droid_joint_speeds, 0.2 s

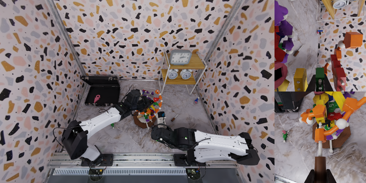R joints 79 65 57 -49 36 62, 145 -55 208, 66 32 -68, 21 -95 -24, 16. L joints -44 86 64 -4 16 -75, 295 -51 249, 43 -81 -41, 8 -41 91, 11. Camera -129 62 879, 64 -2 -77, 0 -100 2

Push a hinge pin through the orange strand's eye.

[0.00, 0.02, 0.01, 0.01, 0.00, 0.00, 0.86, -0.01, -0.02, -0.03, 0.01, 0.00, 0.01, 1.00]
